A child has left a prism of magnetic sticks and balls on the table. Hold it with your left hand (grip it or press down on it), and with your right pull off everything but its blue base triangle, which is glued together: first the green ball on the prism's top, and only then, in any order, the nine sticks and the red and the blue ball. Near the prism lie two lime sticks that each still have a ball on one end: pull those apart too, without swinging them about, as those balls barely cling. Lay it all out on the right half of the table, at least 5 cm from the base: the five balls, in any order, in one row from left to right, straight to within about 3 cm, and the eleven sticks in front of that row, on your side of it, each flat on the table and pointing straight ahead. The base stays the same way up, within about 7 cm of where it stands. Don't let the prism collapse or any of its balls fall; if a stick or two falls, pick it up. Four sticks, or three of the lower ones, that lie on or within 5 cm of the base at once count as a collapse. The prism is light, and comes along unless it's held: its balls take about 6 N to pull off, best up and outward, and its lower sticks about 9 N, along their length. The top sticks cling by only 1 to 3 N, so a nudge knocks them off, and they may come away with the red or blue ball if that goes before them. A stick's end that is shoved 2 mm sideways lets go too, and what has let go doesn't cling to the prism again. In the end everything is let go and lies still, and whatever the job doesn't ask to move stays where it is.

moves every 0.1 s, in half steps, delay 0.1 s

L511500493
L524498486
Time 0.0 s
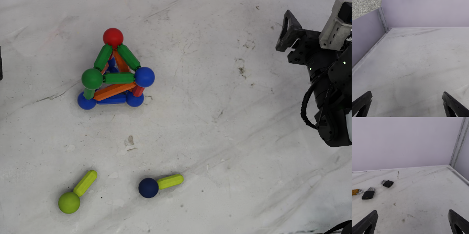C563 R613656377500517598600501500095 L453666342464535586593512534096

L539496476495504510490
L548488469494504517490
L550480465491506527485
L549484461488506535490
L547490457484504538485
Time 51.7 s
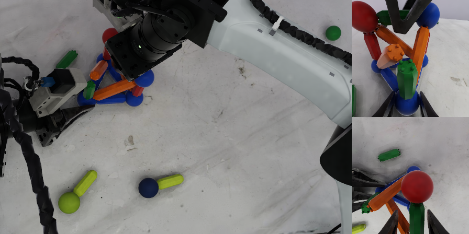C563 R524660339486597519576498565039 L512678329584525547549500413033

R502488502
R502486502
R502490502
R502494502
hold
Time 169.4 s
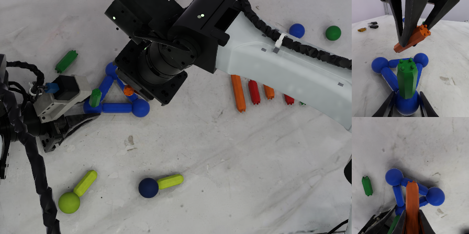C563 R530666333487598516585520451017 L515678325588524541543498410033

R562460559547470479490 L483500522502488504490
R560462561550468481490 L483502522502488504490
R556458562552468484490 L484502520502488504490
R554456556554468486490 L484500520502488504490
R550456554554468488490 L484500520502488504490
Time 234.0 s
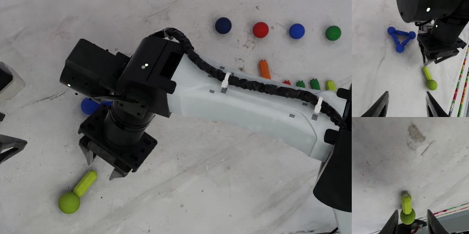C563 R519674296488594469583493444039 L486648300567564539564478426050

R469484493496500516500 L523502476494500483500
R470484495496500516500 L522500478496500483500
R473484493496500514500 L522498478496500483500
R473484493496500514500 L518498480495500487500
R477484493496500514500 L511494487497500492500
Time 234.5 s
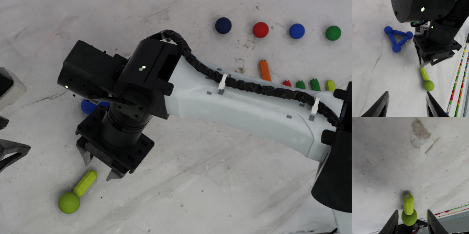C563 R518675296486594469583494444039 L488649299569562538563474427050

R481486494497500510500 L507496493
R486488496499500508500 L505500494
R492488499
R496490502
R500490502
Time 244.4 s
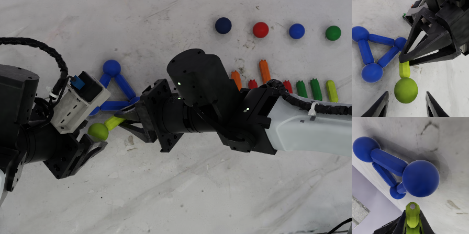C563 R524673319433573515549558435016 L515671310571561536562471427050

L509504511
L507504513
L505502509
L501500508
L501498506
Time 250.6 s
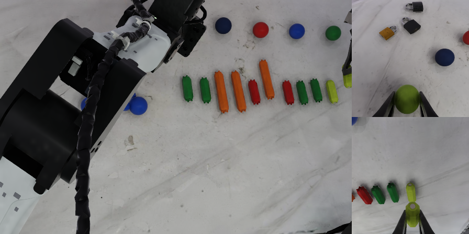C563 R639668354497599483600504502016 L553675374539568562585499448033

R539542474479482492490 L512498517506498499490
R534542480481486492490 L512496517506498499490
R524540479485492494490 L512494517508498497490
R513536477486494496490 L512488517508498497490
R501534476486496498490 L512486519509498495490
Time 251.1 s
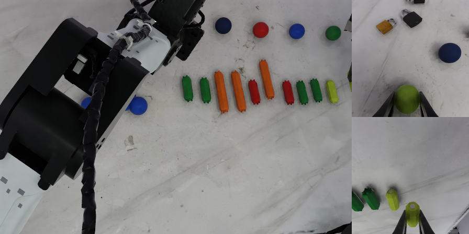C563 R646673355503598481599499510016 L553679374538569561585499448033

R497538468484498500490 L510492517508498497490
R496540465482500502490 L510492515508498497490
R494540463482500502490 L508498515506498497490
R494540463482500502490 L509502511506498499490
R494536463482502502490 L509504511
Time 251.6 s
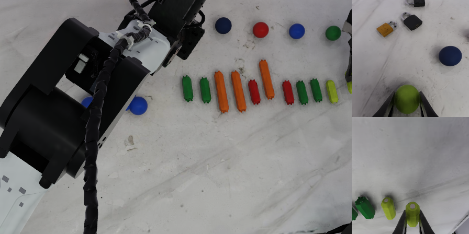C563 R646676356504598482599498512016 L553679375539567563585499448033

R494530463482502502490 L507504509
R494526463482502502490 L505504507
R492522461480502502490 L504504504
R492522461480502502490 L504504504
R492522461480502502490 L504504504
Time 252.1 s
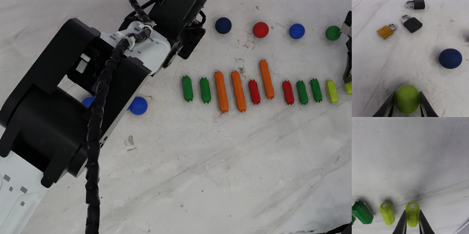C563 R646678356505598482599498512016 L554679376539566564586500448033

R492518463482500502490 L502504502
R495508471486500502490
R496500483492502501490
R497500490
R498500496
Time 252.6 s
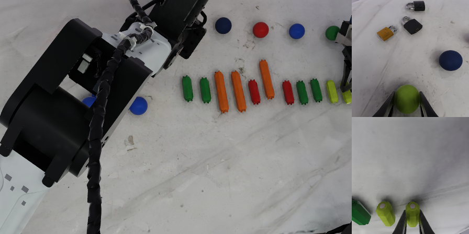C563 R646680351504597475599499512016 L554679376539565565586500449033

hold
L498504498
L498504498
hold
L498504498
hold
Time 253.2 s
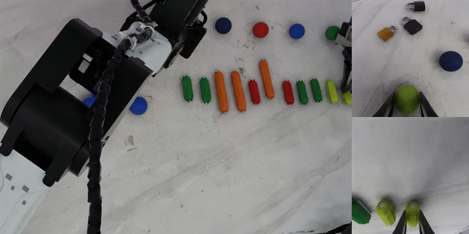C563 R646680351503596474599500511016 L555679376539565565586500449033

hold
L498504498
hold
hold
hold
L498504498
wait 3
R500500500 L500500498
R500498500 L500498500
R500498500500500500515 L500498500498500500519
R500498500500500500515 L500500500498500500519
R500498500500500500513 L500498500500500498517
L505486507504500496500
R500496502 L507476511509500495500
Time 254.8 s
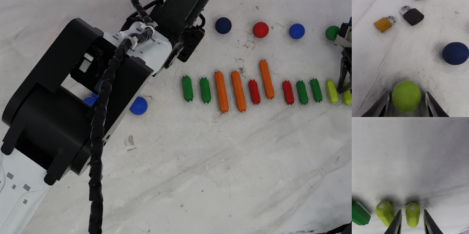C563 R646681351503596473599500511030 L554682375537569562586500449050

R500496502 L507476511507500495500
R500486502 L507466511507500495500
R500478502 L507454511507500495500
R500456502 L507426509507500495500
R500440500 L507400509507502495500
R498422496 L495380508509496495500
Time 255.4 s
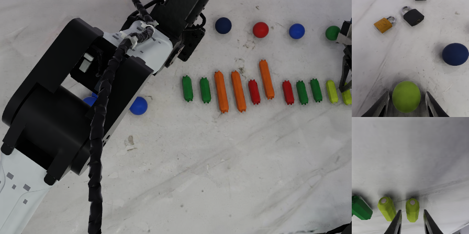C563 R646678351503596473599500511030 L554681375537570562586500449050

R497410490 L485364504511492493500
R495402475504498498500 L458370501511478493500
R494396467504496498500 L432388499511468495500
R494410467 L428418496508468497500
R495426471 L415444487504464500500
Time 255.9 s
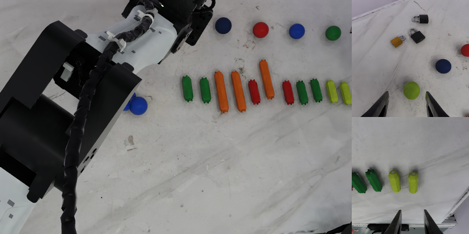C563 R645665349503596473599500511030 L550665375533567567590499456050

R495442473 L403458487502462500500
R496454477 L409462488502464500500
R500462486 L405450490504474500500
R501468494506498499500 L405442490506484499500
R500474498506498499500 L401442485506492499500
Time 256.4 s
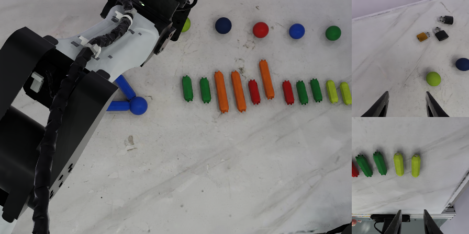C563 R645659345503596471599500511030 L536662372520568570596500473050

R500476500506496499500 L429450488506496499500
R500476500508496499500 L445456486506502499500
R502478500508498499500 L455464485504506500500
R502480500506498499500 L458468481504506500500
R500486500 L457462487506506501500
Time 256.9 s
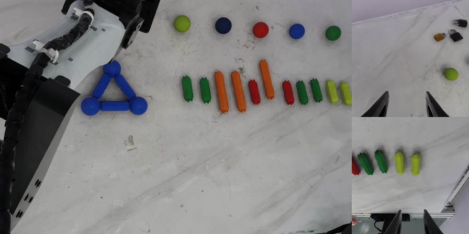C563 R644657345503596473599500512030 L522657371517568571597499477050

R500496500 L461462488506504501500
L475466489506504501500
L481472488504506500500
L481474486504506500500
L477474485
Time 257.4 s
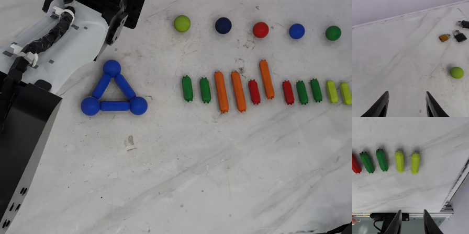C563 R645656345504596474599499512030 L517655370517567572597500478050

L473472487
L475468489506504501500
L479470490504504500500
L485474488
L491476489
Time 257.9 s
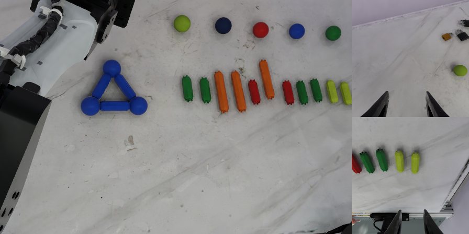C563 R645656345504596474599499512030 L514655370517568572597500477050

L493476489506504501500
L493474491506502499500
L493474491506502499500
L494474497506502499500
L496484500
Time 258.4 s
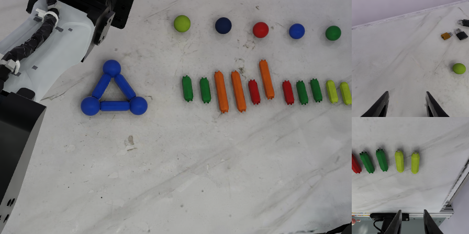C563 R645656345504596474599499512030 L513653369518567572597500477050

hold
L500506500
L500504500
hold
hold
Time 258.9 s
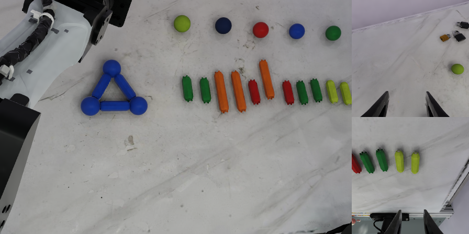C563 R645656345504596474599499512030 L513651368518566573597500476050

hold
hold
hold
hold
hold
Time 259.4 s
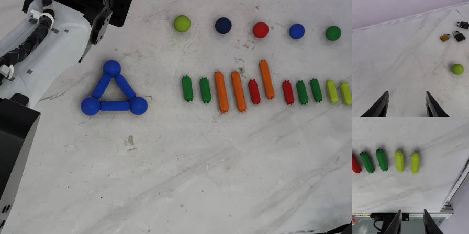C563 R645656345504596474599499512030 L513651368518566573597500476050

hold
hold
hold
hold
hold
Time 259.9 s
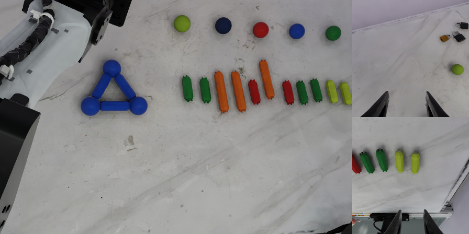C563 R645656345504596474599499512030 L513651369518566573597500476050

done
